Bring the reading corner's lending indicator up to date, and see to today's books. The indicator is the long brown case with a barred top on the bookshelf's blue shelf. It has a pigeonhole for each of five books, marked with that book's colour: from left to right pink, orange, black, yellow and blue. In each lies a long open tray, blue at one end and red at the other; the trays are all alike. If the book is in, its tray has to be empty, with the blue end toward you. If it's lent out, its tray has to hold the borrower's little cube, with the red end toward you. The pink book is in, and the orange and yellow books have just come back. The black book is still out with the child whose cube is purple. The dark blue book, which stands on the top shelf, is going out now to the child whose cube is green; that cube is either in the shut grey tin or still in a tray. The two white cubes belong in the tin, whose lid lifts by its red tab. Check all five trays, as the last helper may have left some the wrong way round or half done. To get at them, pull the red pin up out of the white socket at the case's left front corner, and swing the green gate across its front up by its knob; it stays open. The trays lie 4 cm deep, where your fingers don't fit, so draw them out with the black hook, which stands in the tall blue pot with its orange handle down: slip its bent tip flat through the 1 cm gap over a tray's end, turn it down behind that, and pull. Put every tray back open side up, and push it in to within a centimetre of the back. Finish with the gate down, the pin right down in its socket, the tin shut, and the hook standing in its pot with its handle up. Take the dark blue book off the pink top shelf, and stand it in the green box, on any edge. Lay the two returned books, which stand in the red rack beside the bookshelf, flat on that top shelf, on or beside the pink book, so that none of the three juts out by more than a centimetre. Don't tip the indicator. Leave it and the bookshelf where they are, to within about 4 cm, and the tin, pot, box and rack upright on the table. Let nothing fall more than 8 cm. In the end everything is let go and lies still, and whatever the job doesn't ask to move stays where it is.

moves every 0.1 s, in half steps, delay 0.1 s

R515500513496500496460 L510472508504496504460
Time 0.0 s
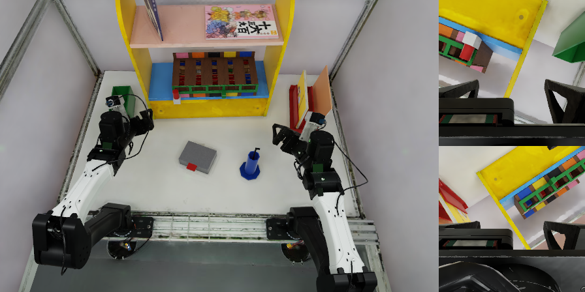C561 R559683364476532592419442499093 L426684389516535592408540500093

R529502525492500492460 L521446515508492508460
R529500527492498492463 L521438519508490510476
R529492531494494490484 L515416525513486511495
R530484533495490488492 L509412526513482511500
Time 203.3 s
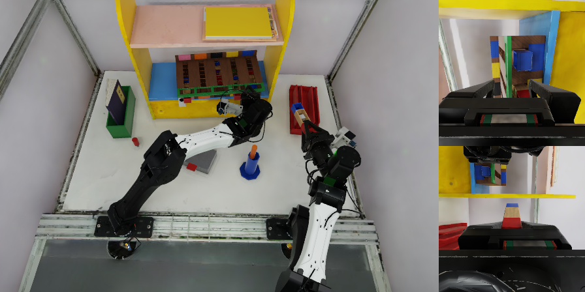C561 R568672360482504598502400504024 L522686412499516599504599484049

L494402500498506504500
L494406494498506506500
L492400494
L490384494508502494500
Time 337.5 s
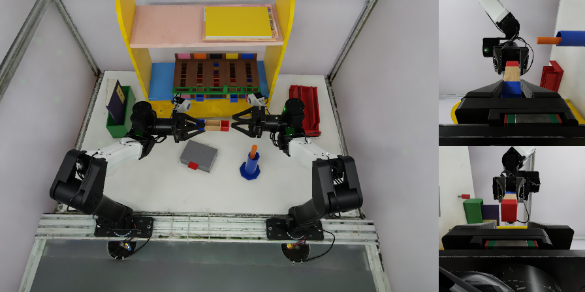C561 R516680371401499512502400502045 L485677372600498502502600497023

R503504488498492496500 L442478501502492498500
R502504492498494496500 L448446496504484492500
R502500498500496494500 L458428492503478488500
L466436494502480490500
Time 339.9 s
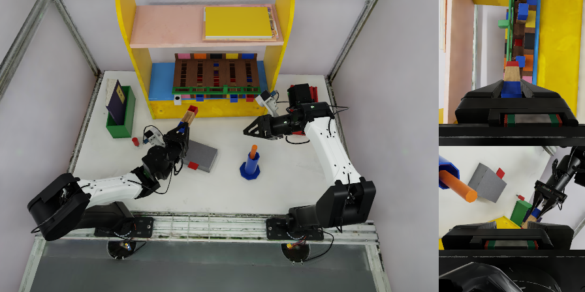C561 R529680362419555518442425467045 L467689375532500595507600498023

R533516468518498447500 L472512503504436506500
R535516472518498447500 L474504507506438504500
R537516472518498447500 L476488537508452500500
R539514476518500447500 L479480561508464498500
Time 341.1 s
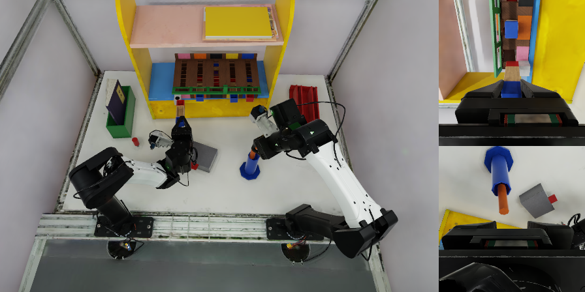C561 R537680352462584540416487447045 L462694384491498600503600502023

R510532508497506486500 L511488512
R502526508500504490500 L511488512
R500526508500504492500 L511490512
R500526508498504492500 L509490512
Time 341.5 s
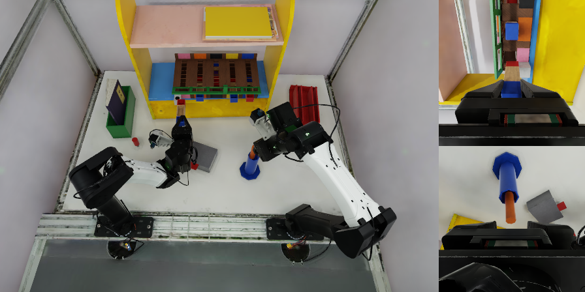C561 R539684352467585541415492449045 L463694385492498600504600502023

R500522506498504494500 L509490512
R500516504498504494500 L509492512
R500514502496502496500 L509492512
R502512500496502496500 L509492512
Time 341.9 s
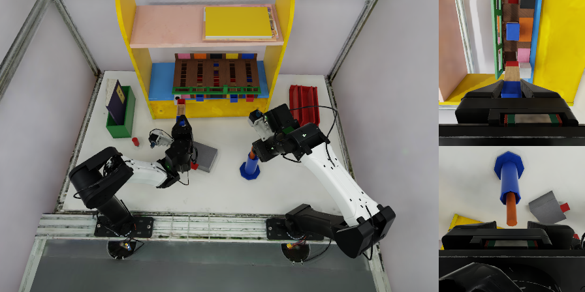C561 R538686353469585542414494449045 L463694385492498600504600502023

R502512500496502496500 L508494510
R504512500494502494500 L508494510
R504512498494502494500 L508494510
R504510498494502496500 L508494510
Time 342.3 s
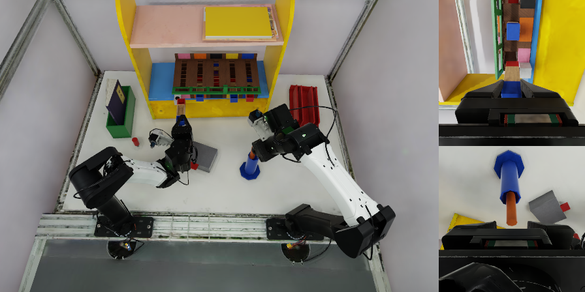C561 R538686353469585542414494449045 L463694385492498600504600502023

R504510498494502496500 L508494510
R504510498494502496500 L508494508
R504512498494502494500 L506498504
R504510498494502494500
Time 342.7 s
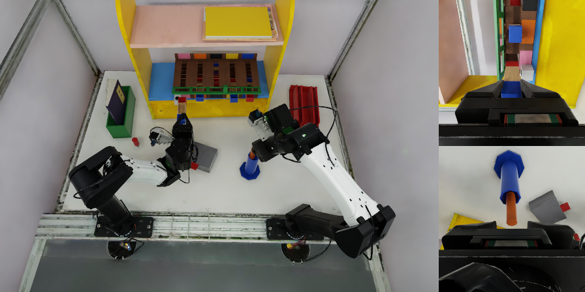C561 R538686353469585542414494449045 L463693386493498600504600502023

R504510498496502496500
R504508498496502496500
R504508498496502496500
R504508498496502496500
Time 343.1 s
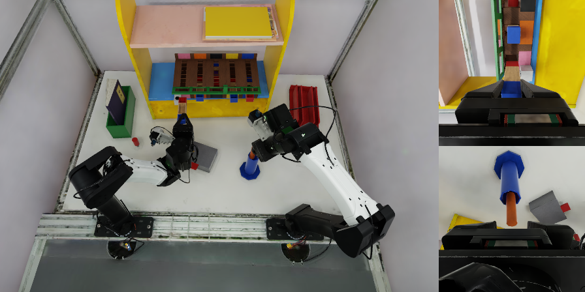C561 R538686353469585542414494449045 L464693386494498600502600502023

R504508498496502496500
R504508498496502496500 L499498514
R504508498496502496500 L497498524
R502508496 L497500530
R502504496 L499504526
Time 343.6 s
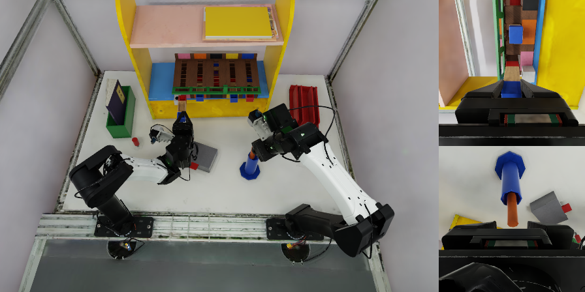C561 R538686354470586542414494449045 L464692388493498600502600502023

R502504494 L503506520
R502504494 L503504518
R502504494 L503502518
R502504494 L501504518
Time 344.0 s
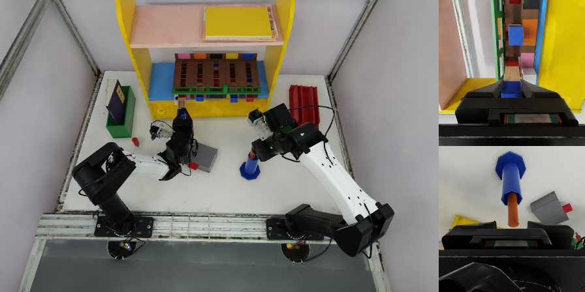C561 R538687354470586542414494450045 L463692392493498600502600502023

R502504494 L501504518
R502504494 L503504512
R502504494 L502504506
R500502496 L502504502
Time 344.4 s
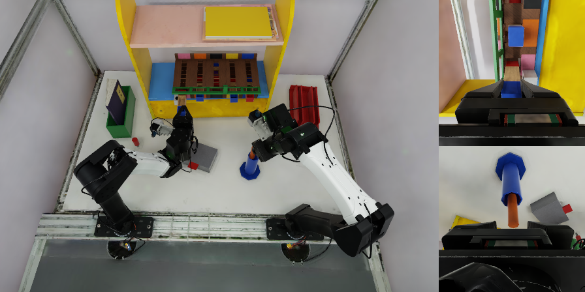C561 R538687354471586541414494450045 L463692395493498600502600502023

L500504500
L500504500
L500504500
L500504500
hold
L500504500
hold
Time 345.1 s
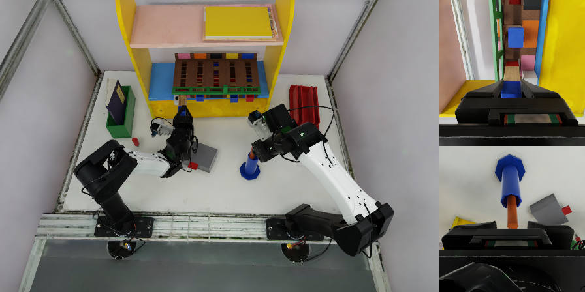C561 R538687353471587540414494450045 L463692395494498600502600502023

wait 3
R494516508 L498500506
R491534516 L499500514
R485548523 L499498522
R483552527 L501496526504500500500
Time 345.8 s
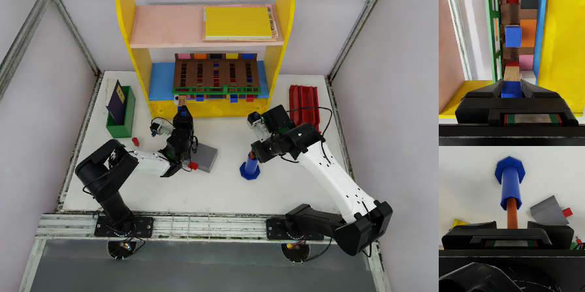C561 R538690353472588539414494450045 L463693396493499600501600501023

R481536529506500504500 L504496538
R483524529508500506500 L500496552
R485514525508500506500 L499498560
R487512521506500504500 L499500562
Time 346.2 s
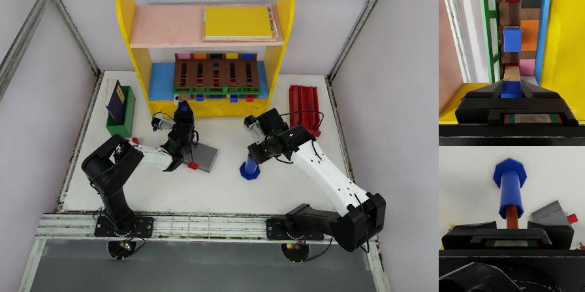C561 R537697355472588538414494450045 L463693401493498600501600502023

R489510517506500504500 L500500552
R491508514 L500500544
R494506510 L501500524
R494504510 L501502512
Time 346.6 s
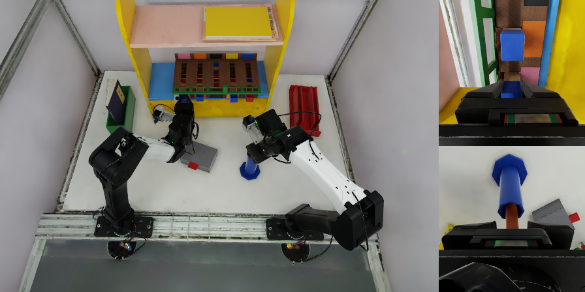C561 R536699357472588539414494450045 L463694410493497600502600503023

R496502508 L502502504500502500517
R496502508 L502500502500500500517
R496502506 L502500502500500500511
R496502506
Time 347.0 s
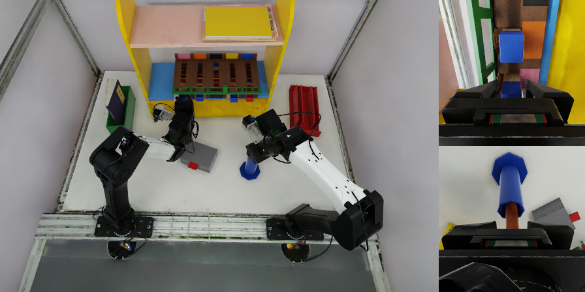C561 R535699357471587540414494450045 L463694412494497600502600503039

R496502506
R498502506
R498502506 L501498472
R498502506 L503496442
R496502506 L501496436
R498502506 L483480425500500498500
R498502506 L458464424
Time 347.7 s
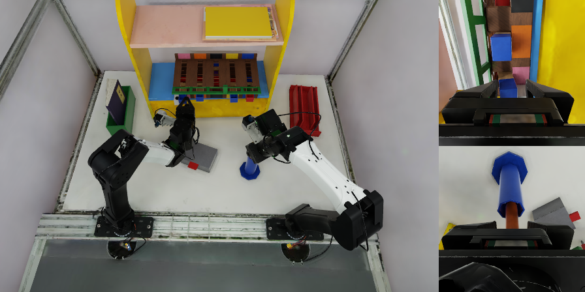C561 R535699358471587540414494450045 L465696406496500600500600500039

R498502504 L453470434
R498502504 L441476445498498496500
R498502504 L432488453494500498500
R498502504 L442498463492502500500
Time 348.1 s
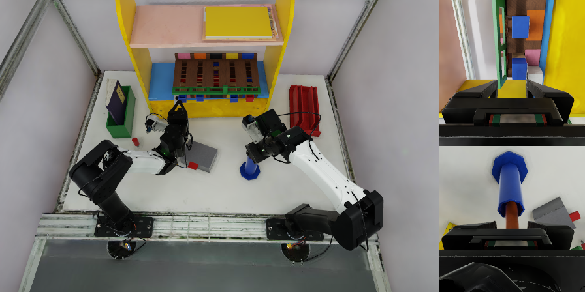C561 R535699358471587540414494450045 L458691397496498600501600502039

R498502504 L438494465492504498500
L440500465490508500500
L430504457488508501500
L428500455490508498500
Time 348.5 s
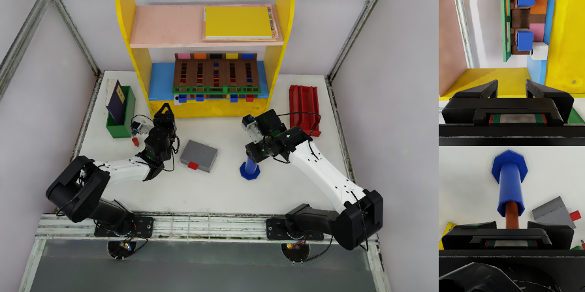C561 R535699358471587540414494450045 L447687392495500600501600500039

L434506457488510501500
L436514457486512501500
L438516457484512503500
L440518455484514503500
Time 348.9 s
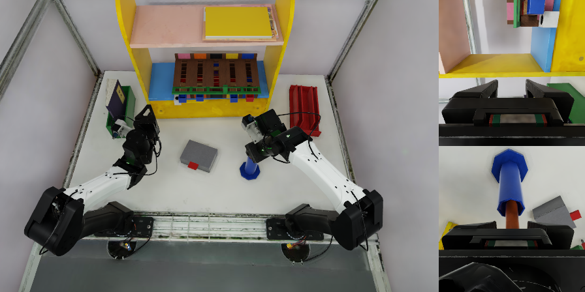C561 R535699358470586541414494450045 L433683386496501600502600499039

L442522455482514503500
L442528455480516503500
L450532458480518503500
L458534460480518503500
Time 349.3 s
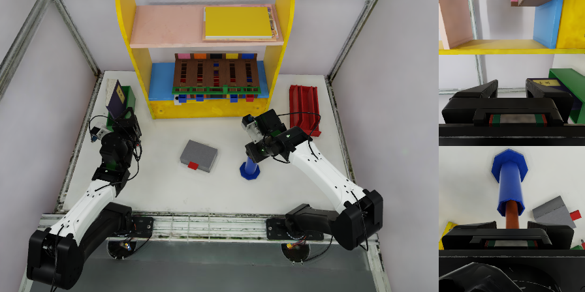C561 R535699358470586541414494450045 L419679380496503600503600497039

L468532463480520503500
L474526465482520503500
L476516467486520503500
L483502469492520500500
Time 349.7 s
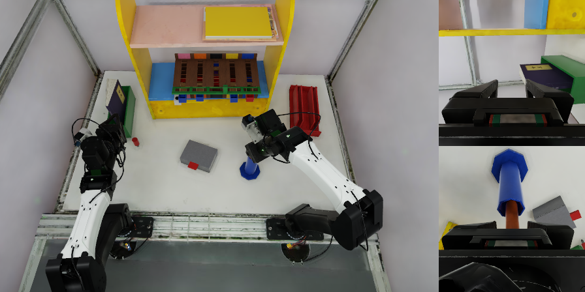C561 R535699358471586541414494450045 L408682375498511599502599490039

L497492476496518500500
L503488480498518502500
L503486484500516502500
L495484484502512502500
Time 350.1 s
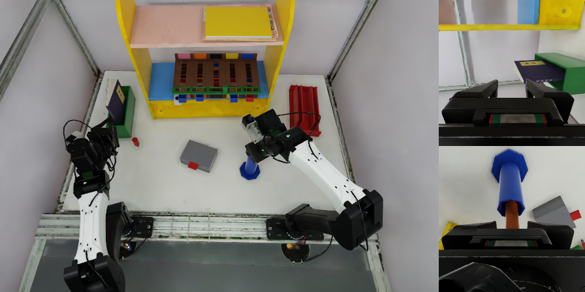C561 R535699358471586541414494450045 L404682372502515599502599485039

L497482486502510502500
L501482488502510502500
L499482488504510502500
L497484488504508502500
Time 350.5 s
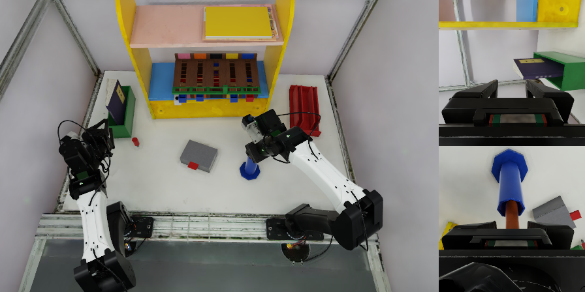C561 R535699358471586541414494450045 L402682370504516599502599484039

L498486490502506502500
L504486492502506504500
L506484496504506504500
L506488496504504504500
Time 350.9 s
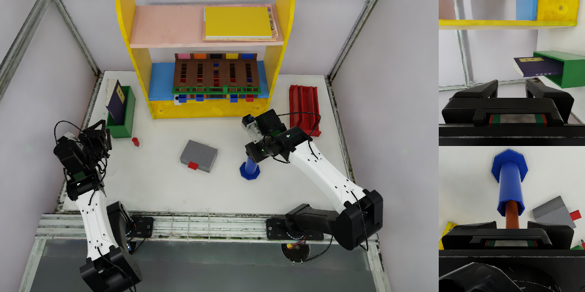C561 R535699358471586541414494450045 L400681369506517598502599483039

L506488498504504502500
L506488498
L504488498
L504486498
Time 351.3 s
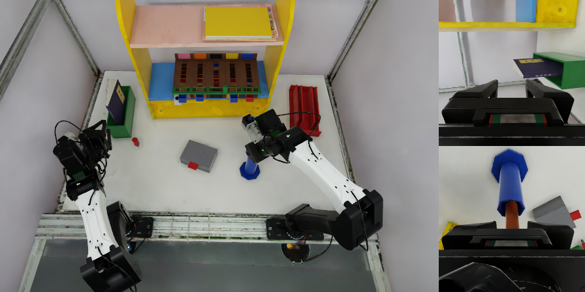C561 R535699358471586541414494450045 L400681369507517598502599483039

L502486498
L502486498
L502486498
L504486498
L504486498506500504500
L504486498
R500500500500500500460 L502486498
R500500500500500500460 L502488498
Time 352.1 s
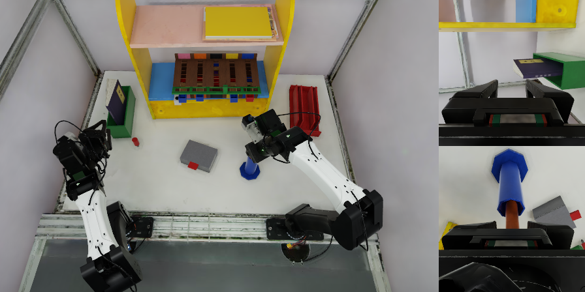C561 R535699358471586541414494450035 L400681369507517598502599483039

R500500500500500500475 L502488498
R500500500500500500481 L502488498
R500500500500500500481 L502488498
R500500500500500500481 L502488498
R502466494504500498490 L502488498
R504432490508500498490 L502488498
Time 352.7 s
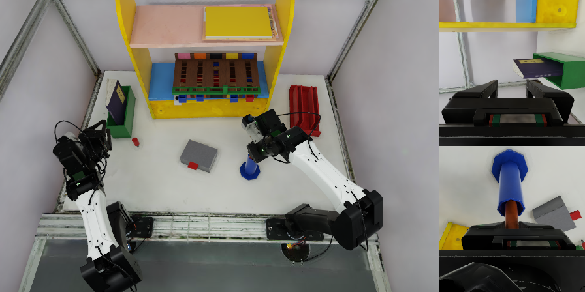C561 R535699358471587541414494450019 L400681369507517598502599483039

R500398490508500498490 L502488498
R496376496508502502490 L502488498
R500378496 L502490498
R504396492 L502492500
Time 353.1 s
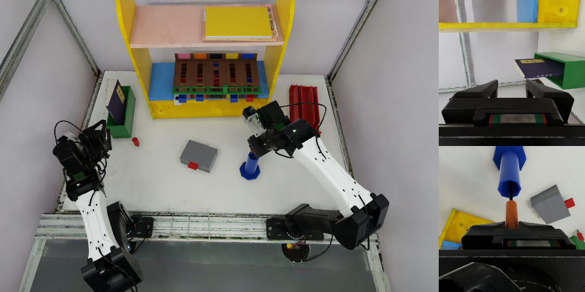C561 R534687358470585544414496449019 L400681369507516598501599484039

R504406492 L500494500
R506410490 L498496500
R511404477506500502490 L498496500
R519400467514500507490 L498496500
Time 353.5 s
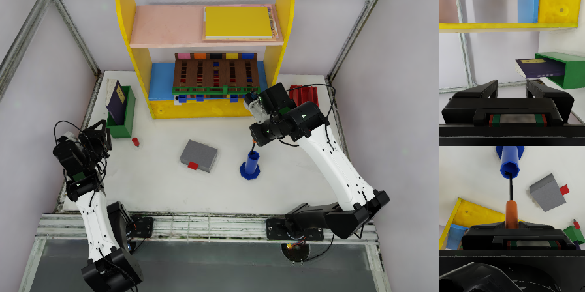C561 R534669358471585544413496450019 L401680369507515599501599485039

R520426465526494503490 L500496500
R519452467536488496490 L500496500
R513484477539482486490 L500496500
R504504498545478480490
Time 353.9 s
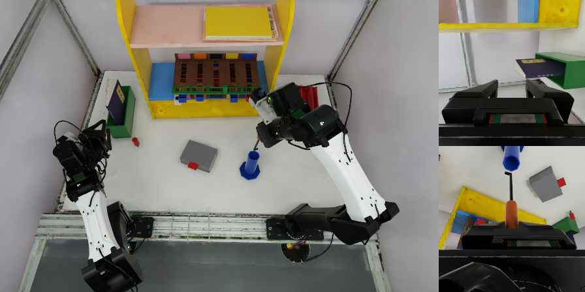C561 R536660354468580551415499448019 L401680369507515599501599485039

R499512518549478478490
R493508526553478478490
R493498528555478479490
R491490528557478481490
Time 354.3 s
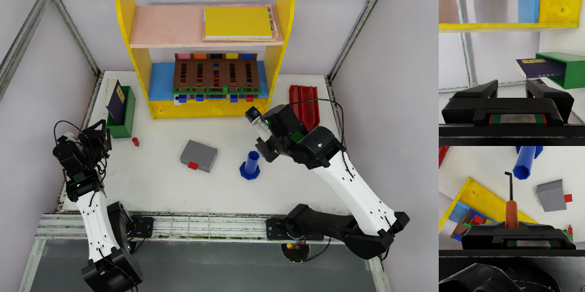C561 R537667350471576559423519438019 L401680369507515599501599485039

R493490528557478481490
R491490528557478481490
R491490526557476481490
R489486527559476483490
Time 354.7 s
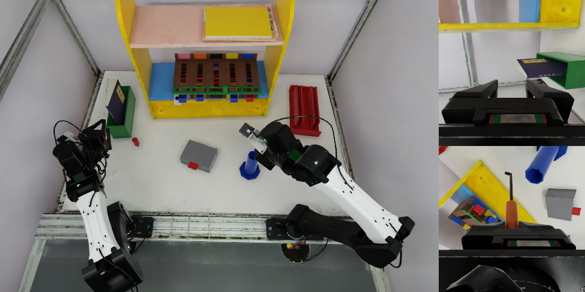C561 R536673351471565571438544435019 L401680369507514599500599486039

R489484525559476483490
R487482523559476483490
R487480523557476483490
R485480521557476483490
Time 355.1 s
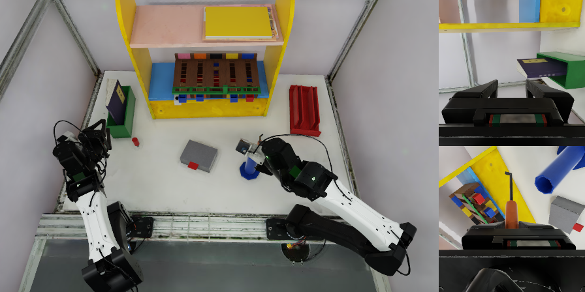C561 R536679352468552579455565439019 L401680369507514599500599486039

R485478519557476483490
R485476517557476485490
R485476515557476485490
R485474515557474485490
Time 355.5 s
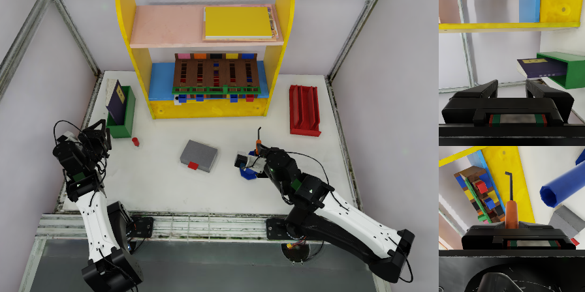C561 R535684352463540584472581449019 L401680369507514599500599486039

R485472513557474485490
R482470511557472485490
R482470509557470485490
R480470505557468485490
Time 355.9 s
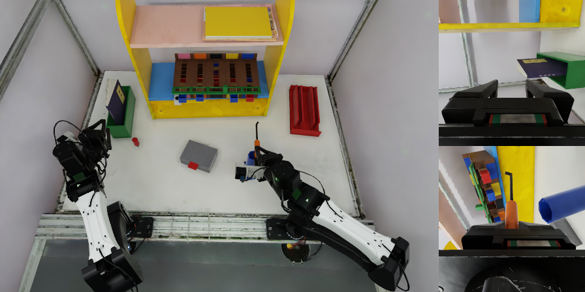C561 R534690353457528586489593465019 L401680369507514599500599486039

R481460521550474492490
R479450533542478498490
R479440529534482504490
R477440527528484509490
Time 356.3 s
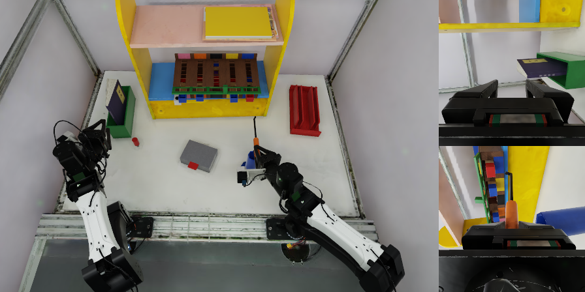C561 R534693357453521586501597477019 L401680369507514599500599486039

R479442523525486511490
R481446523521490511490
R487450523518494509490
R489444519521494511490
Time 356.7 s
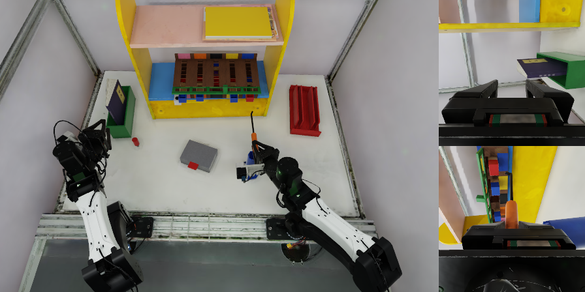C561 R533693361449518584503598480019 L401680369507514599500599486039

R491442520521494511490
R493440522521496511490
R491442520518496509490
R489440517518496509490
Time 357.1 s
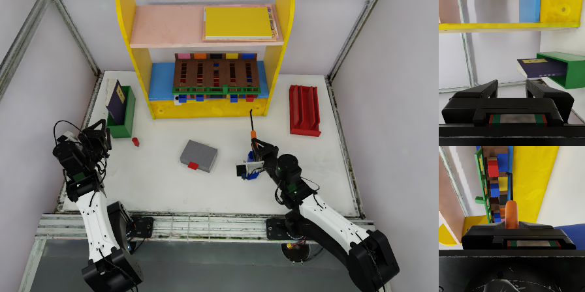C561 R533694364449518584503598480019 L401680369507514599500599486039

R491434512521496511490
R490432510521496511490
R492434508521496511490
R492436506520496509490
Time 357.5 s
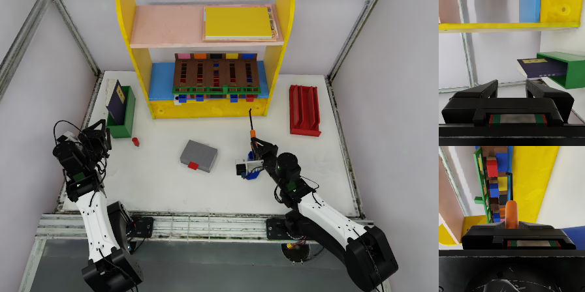C561 R533694364448518584503598480019 L401680369507514599500599486039

R492438506518498509490
R494440506518498509490
R494442506518498509490
R494442508518498509490
R494442508518498509490
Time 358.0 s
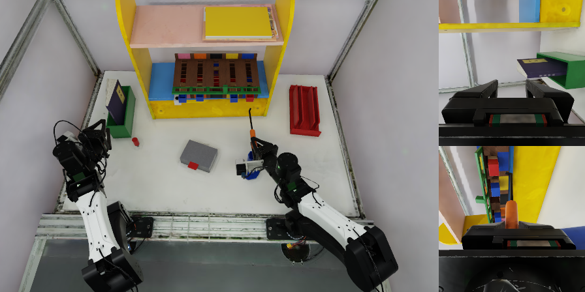C561 R532693364448517584502598481019 L401680369507514599500599486039

R494442506516498509490
R494444506516498509490
R494444506516498509490
R494446506516498507490
R494444506516498509490
R494444506516498509490
R494444506516498509490
R494444506516498509490
R494444506516498509490
